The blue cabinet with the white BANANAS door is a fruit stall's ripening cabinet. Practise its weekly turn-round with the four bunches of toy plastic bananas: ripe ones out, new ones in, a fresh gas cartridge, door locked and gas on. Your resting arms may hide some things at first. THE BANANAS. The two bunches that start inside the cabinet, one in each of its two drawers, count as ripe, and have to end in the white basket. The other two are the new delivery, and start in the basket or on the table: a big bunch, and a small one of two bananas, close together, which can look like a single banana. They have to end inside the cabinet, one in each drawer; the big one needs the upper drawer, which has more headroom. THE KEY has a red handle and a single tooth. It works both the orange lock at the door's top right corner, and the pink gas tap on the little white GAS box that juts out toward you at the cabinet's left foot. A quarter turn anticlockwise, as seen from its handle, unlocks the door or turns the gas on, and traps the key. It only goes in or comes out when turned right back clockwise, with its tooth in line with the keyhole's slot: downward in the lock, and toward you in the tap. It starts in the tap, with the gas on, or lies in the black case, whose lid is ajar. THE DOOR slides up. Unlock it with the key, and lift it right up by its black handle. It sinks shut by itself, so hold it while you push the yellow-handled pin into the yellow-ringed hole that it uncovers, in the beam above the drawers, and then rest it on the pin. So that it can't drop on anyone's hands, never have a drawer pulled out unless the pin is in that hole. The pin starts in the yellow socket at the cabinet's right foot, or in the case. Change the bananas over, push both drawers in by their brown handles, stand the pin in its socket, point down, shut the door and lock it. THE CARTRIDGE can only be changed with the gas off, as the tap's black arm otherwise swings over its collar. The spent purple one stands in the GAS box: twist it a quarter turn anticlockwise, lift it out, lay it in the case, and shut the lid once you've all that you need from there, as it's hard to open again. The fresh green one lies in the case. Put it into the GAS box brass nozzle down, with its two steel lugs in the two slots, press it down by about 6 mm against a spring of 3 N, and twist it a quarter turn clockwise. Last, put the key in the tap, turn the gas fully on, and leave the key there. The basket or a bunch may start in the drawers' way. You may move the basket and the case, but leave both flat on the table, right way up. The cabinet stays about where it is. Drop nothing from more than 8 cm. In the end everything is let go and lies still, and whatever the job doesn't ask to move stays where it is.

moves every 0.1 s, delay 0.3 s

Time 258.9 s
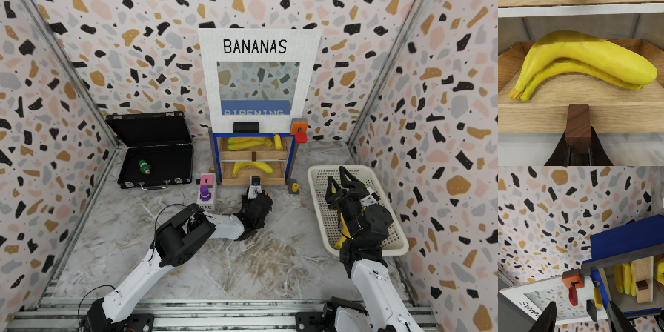C550 R565626360488491599466594504050 L506695392496522598600502503016

R500495499 L503485516
R500495498 L503486509
R500496499 L503485511499502500521
R500496499 L503485515499502500521
R500496499 L503485517500501500516
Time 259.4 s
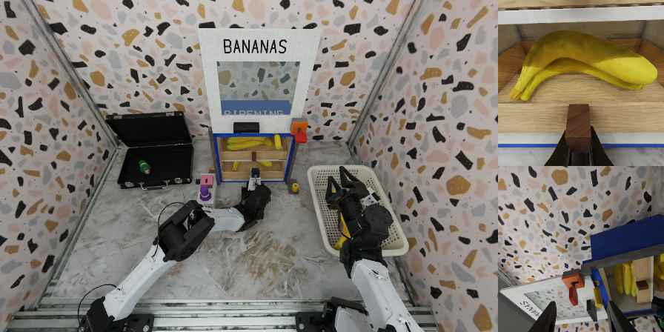C550 R565626360488491599466594505050 L506695399496522597600502504016

R500496499 L499494516
R500496499 L495502514
R500497499 L494506511497501500500
R500497499 L494506508497501500500
R500497499 L495507504497501499500
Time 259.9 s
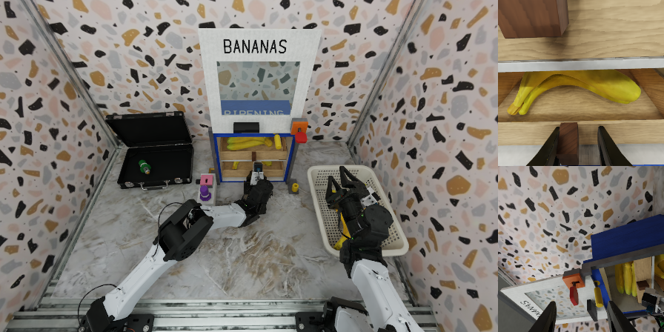C550 R565626360488490599466594505050 L508690402497520598600502503036

R500497499 L495508501497500499500
R501497499 L495509499497500499500
R501497499 L494509499497500499500
R500497499 L494509499497500499500
R500497499 L495506500497500499500
R500497499 L496504501498500498500
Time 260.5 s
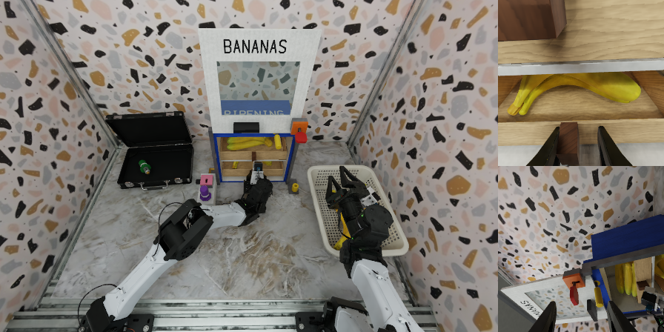C550 R565626360488490599466594505050 L508690403497520598600503502036

R501497499 L496503501498500498500
R500497499 L496503501498500498500
R500497499 L496504501498500498500
R500498499 L496503501498500498500
R501497499 L496503501498500498500
R501497499 L496503501498500498500
R501498499 L496503501498500498500
R500498499 L496504501498500498500
R501497499 L497503501
R501498499 L497501501
R501498499 L499500501
R500498499
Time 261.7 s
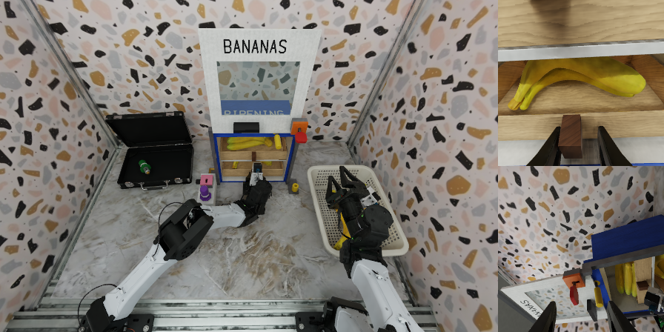C550 R565625360488490599466594506050 L507692402497521598600504502036

R500498499
R500498499
R500498499
R500498499
R500498499
R500498499 L499498500
R501498499 L500497500
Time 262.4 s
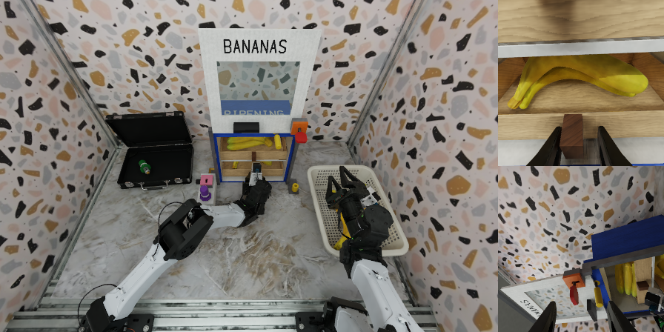C550 R565625360488490599467594506050 L507692402497522598600503502036

R501498499 L500497500
R501498499 L500496500
L500496500
L500496500
L500496500
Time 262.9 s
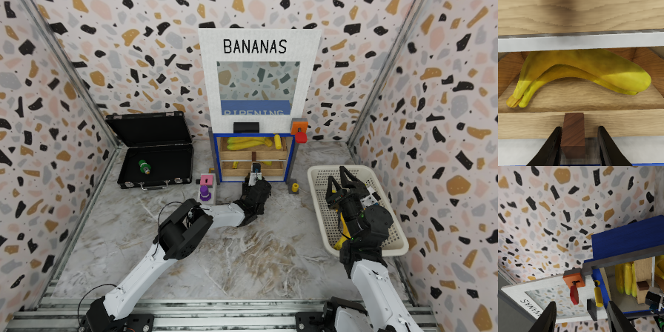C550 R565625360488490599467594506050 L507693402497523597600503502036

L500496500
R488498504500498501484 L500492486495500500512
R475498508500495502484 L501488471491500500512
R475497508500496502492 L501485471491500499507
R474496511500496503500 L503475467493500497540
R473492513501497504500 L502476462493500497540
R466489515502495505500 L497482456492500499528
R478487512502498504500 L497488469494499500508
